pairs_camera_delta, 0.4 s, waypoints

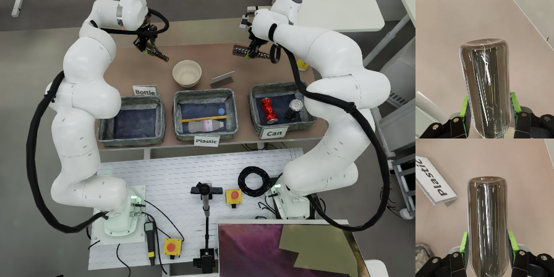R 203 -424 1173, -33 26 91, 25 -90 35, 52. L -291 -451 1190, 0 36 93, 59 -75 29, 52. Camera 1070, 0 -36 -93

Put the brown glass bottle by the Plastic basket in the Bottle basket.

R: position x=+0 y=+0 z=+0 grip=-40 | L: position x=+102 y=+27 z=-26 rotation rx=+16.1 ry=-17.6 rz=+10.9 grip=-40
